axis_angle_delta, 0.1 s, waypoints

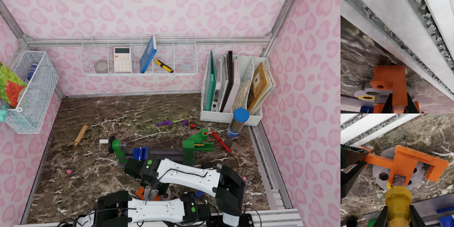R 135 -1 118, 0 -1 -100, 43 90 -1, 28. L 63 -40 40, 25 29 -92, -76 65 1, 14. Camera -88 -45 979, 57 -3 -82, -5 -100 0

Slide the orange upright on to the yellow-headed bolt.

right position: 0.0 0.0 -0.4; rotation: 0.88 0.03 -0.48 0.6; gripper: 0.0
left position: 0.0 0.0 0.0; rotation: -0.74 -0.32 0.59 0.4; gripper: 0.0
